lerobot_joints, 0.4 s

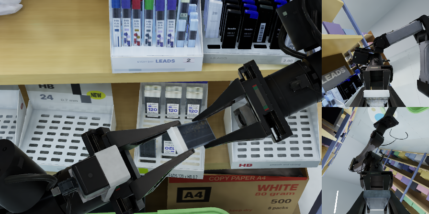R joints 35 57 62 -54 -59 103, 92 -59 292, -25 89 -39, -78 -42 -47, 32. L joints -91 56 21 60 -16 37, 43 -15 333, 25 -89 39, -77 -43 -47, 32. Camera -251 9 717, 67 -1 -74, -1 -100 1
{"right_j1.pos": 35.5, "right_j2.pos": 57.5, "right_j3.pos": 62.0, "right_j4.pos": -54.3, "right_j5.pos": -59.2, "right_j6.pos": 102.8, "right_grip.pos": 35, "left_j1.pos": -91.2, "left_j2.pos": 56.0, "left_j3.pos": 20.6, "left_j4.pos": 60.1, "left_j5.pos": -15.6, "left_j6.pos": 36.9, "left_grip.pos": 35}

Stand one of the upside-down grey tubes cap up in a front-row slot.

{"right_j1.pos": 35.7, "right_j2.pos": 57.5, "right_j3.pos": 61.9, "right_j4.pos": -53.9, "right_j5.pos": -59.0, "right_j6.pos": 103.1, "right_grip.pos": 59, "left_j1.pos": -91.4, "left_j2.pos": 56.0, "left_j3.pos": 20.5, "left_j4.pos": 59.9, "left_j5.pos": -16.3, "left_j6.pos": 37.2, "left_grip.pos": 30}
